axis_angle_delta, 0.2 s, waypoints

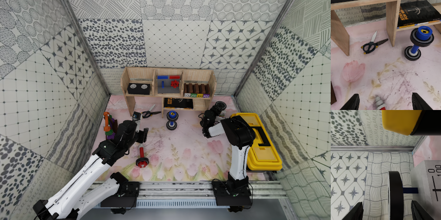R 473 -320 150, 70 -72 -1, -1 0 -100, 63. L 253 196 251, 78 -23 -57, -29 -96 -1, 68. Camera -122 72 881, 62 -1 -78, 0 -100 1

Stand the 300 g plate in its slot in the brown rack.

right position: 0.0 -0.2 0.0; rotation: -0.34 0.91 0.23 0.7; gripper: 6.4
left position: 0.0 0.0 0.0; rotation: -0.45 0.05 -0.89 0.1; gripper: 6.9
